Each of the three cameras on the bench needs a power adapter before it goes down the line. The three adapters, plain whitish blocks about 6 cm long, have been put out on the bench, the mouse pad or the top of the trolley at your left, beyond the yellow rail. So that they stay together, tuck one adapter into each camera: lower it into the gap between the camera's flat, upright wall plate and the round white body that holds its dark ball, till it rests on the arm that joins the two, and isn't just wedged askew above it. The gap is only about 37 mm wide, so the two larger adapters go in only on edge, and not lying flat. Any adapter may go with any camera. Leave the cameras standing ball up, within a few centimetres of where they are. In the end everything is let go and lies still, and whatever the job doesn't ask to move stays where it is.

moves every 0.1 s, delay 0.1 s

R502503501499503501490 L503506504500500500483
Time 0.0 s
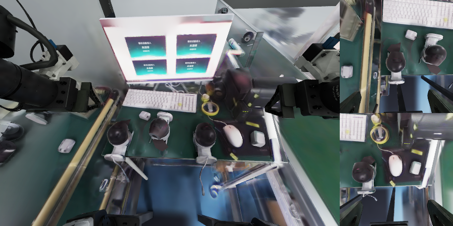C552 R571560297502589545600501494092 L439560304504588547600498496092

R504507502498506502490 L505512509500500500483
R508515503495512505494 L510520516499501500491
R511520506493518507500 L514525521497502501500
R515524507493522508500 L516531524492505501500
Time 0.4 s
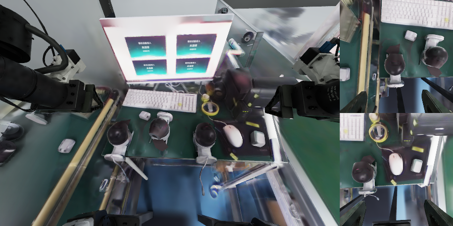C552 R572563297501591542599504488083 L440565307504589546600498495076

R518524507493525509500 L515533524488507502500
R519523507494526509500 L514533525487508503500
R519522508495526509500 L515529526488510504500
R519524508495526509500 L515523527490511505500
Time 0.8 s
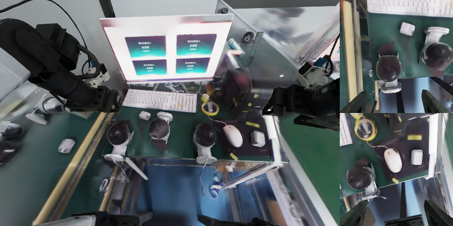C552 R576572299501595532593511466083 L445578315507595530599496489076

R518524508495526509500 L515520527490512505500
R517524508495526509500 L515520527490513505500
R517524508495526509500 L514522529490513505500
R516525508496526509500 L514523529491513506500
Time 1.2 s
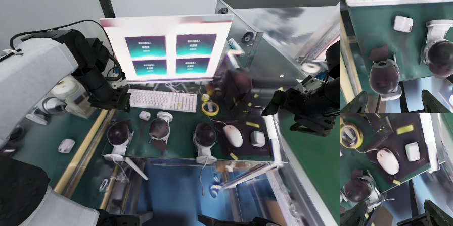C552 R581580301500597524581515443083 L450589323506599513598497479076

R516525508496526509500 L514524528491513506500
R514525508495526509500 L515524528492512506500
R514525508495527510500 L515525529494511505500
R514525509495527510500 L515525530496509504500
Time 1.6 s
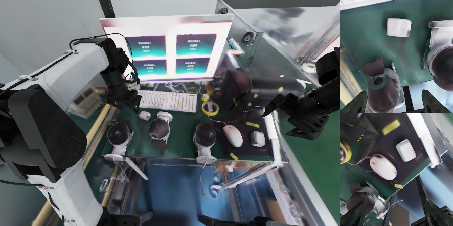C552 R586588303498598517562515423083 L455600331502600499595498469076

R514525509496527510500 L516525530497507503500
R513524509496526510500 L516525530499506503500
R513523509496526510500 L518526529500505502500
R513522509496526510500 L515528524501504501500
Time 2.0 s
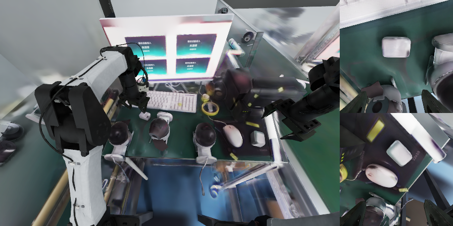C552 R590597305492599511539513409083 L459610340499600493593499464076

R514521511496526510500 L513531520
R514518512497526510500 L508520514
R515516515498526509500 L506509509
R516514516499526509500 L505501505
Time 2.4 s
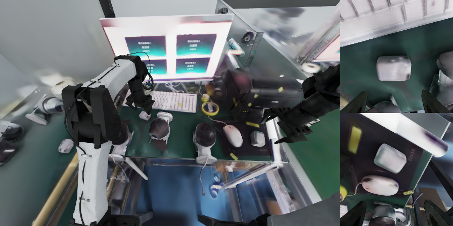C552 R592606305484599504514506401083 L462619344498600492593499462076

R516514517500527509500 L504500505
R516514516500526509500 L504500505
R514513515501524509500 L504500505
R511508514502519507500 L504500504
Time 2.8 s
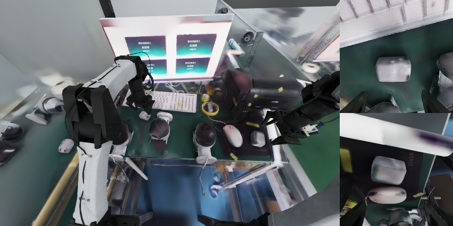C552 R596613306475597503488500401083 L462620344498600492592499462076

R509505513503514505500 L502500504
R508504513503511503500 L501500504
R507505512503509502500 L500499503
R507506510503507502500 L500499502
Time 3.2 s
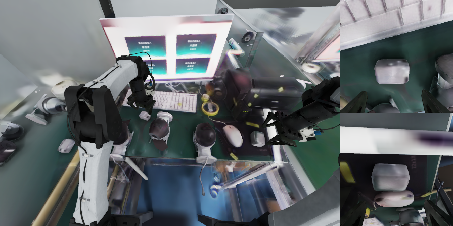C552 R597617308471596505475498403083 L463620345498600493592499461076

R506507508503507502500
R506508506502506503500
R504510503501506504500
R503509502500505503500
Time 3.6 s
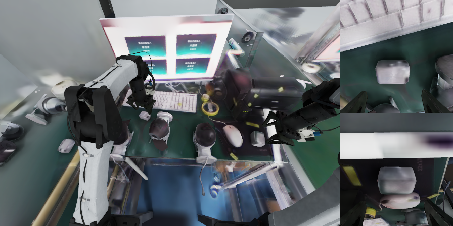C552 R598618310471595508470499405083 L463620345498600493592499461076

R502506502500504503500
R502504502501503502500
R502504503
R502503502
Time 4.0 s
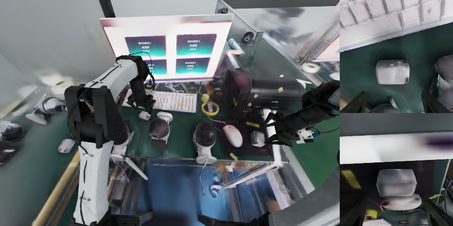C552 R598619310470595509468498405083 L463620345498600493592499461076

R502503502
R501503501
R501503501
hold
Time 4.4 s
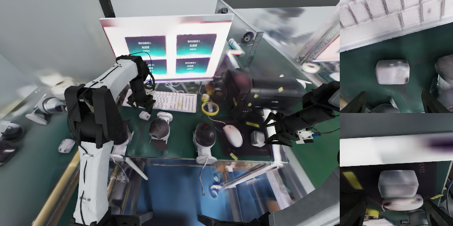C552 R599620310469595510466499406083 L463620345498600493592499461076

hold
hold
hold
L499508498
L498515497499499500500
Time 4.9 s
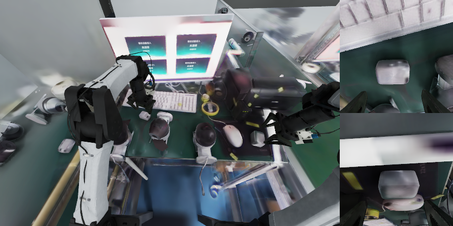C552 R599620311469594510466499406083 L463620346498600494592500461076

L497520492
L496515489497499501500
L496512490
L497508492
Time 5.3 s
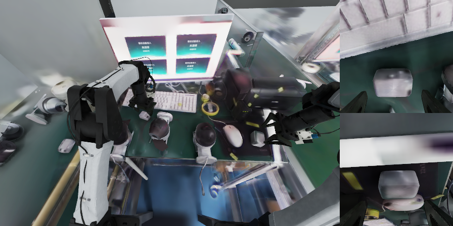C552 R599620311469594510466499406083 L463625346498600494592500461076

L497506493
L497506493
L497506493
L497505493
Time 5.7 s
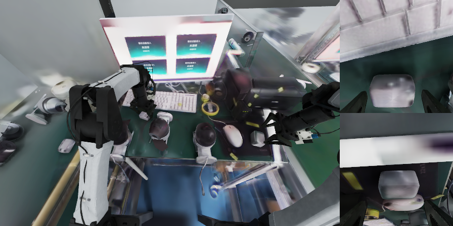C552 R599620311469594510466499406083 L463629346498600494592500462076

L497504494
L497503493
L497501493
L497500493
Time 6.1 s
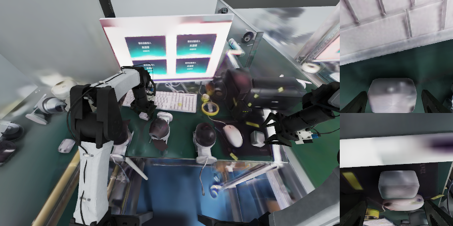C552 R599620311469594510466499406083 L463630346498600494592500462076

L497500493
L497500493
L497500493
L497497495
L498494499
